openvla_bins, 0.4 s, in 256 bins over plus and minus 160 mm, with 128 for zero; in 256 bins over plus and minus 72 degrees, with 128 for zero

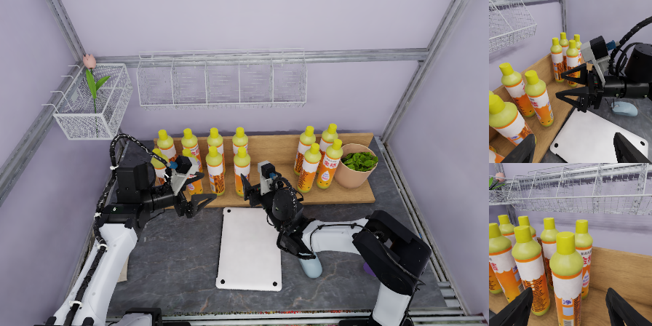R 28 31 856, -43 -70 57, 90 -31 30, 73. L -100 61 733, 84 -18 52, 49 67 -56, 76. Camera 898, 0 -64 -77

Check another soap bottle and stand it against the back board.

127 132 131 127 129 126 199 128 128 128 128 128 128 207
